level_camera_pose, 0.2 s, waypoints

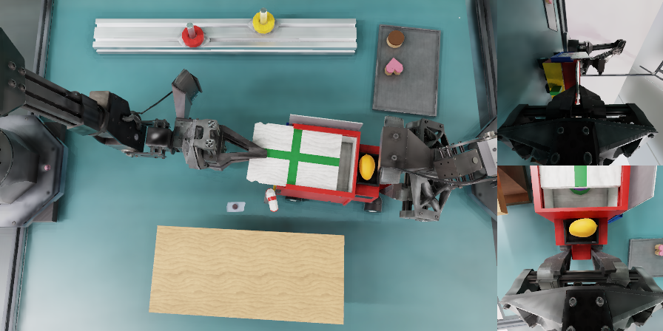R 202 747 150, -41 91 6, 14 0 99, 40. L -11 687 183, 100 1 -10, 1 -100 0, 2. Camera 796, -4 97 23, 100 4 0
R551687288459591506514500599040 L497672296600501490501400500002

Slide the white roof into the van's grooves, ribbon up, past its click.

R551687288460591506514500599024 L500672295599501490501400500000
